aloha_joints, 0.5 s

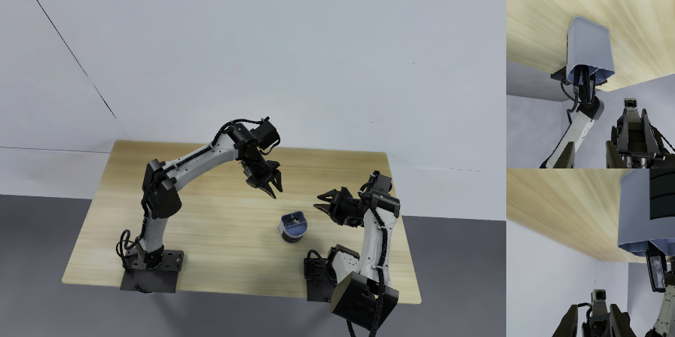R joints -21 53 43 -71 -51 95, 179 -239 176, 38 69 -62, -91 41 -9, 28. L joints -50 117 114 -74 43 -104, 188 -96 213, -42 -56 -72, 76 -65 6, 27. Camera -175 -37 979, 50 2 -86, 5 -100 1
[-0.879, 2.046, 1.986, -1.284, 0.745, -1.808, 0.29, -0.372, 0.917, 0.749, -1.234, -0.892, 1.665, 0.30]

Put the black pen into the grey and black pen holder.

[-0.876, 2.056, 1.986, -1.287, 0.747, -1.808, 0.30, -0.372, 0.917, 0.749, -1.234, -0.892, 1.665, 0.30]
